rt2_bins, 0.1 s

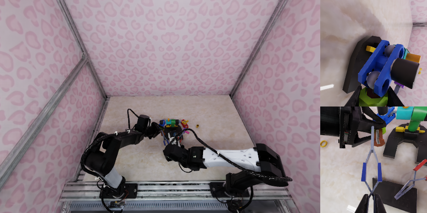R 189 21 135, 63 34 -70, 29 -94 -19, 11. L 342 67 86, 43 -69 -58, 24 -53 82, 34. Camera -133 67 872, 66 0 -75, -1 -100 -1

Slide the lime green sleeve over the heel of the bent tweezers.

0 128 128 128 128 128 128 255 128 128 128 128 128 128 255
